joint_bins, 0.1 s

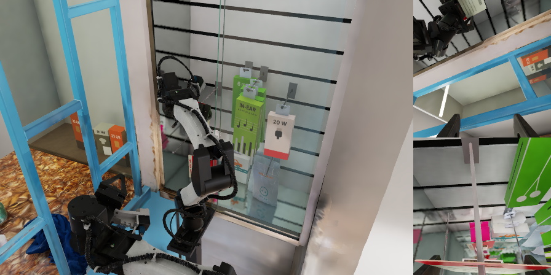R joints -43 50 64 -57 44 34, 77 -402 322, -9 -87 -49, -99 12 -2, 79. L joints 1 17 20 3 77 110, 122 9 300, 24 -97 3, 44 8 -90, 53. Camera -343 515 847, 33 -78 -53, -92 -39 0

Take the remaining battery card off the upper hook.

125 131 138 115 115 125 185 128 128 128 128 128 128 146
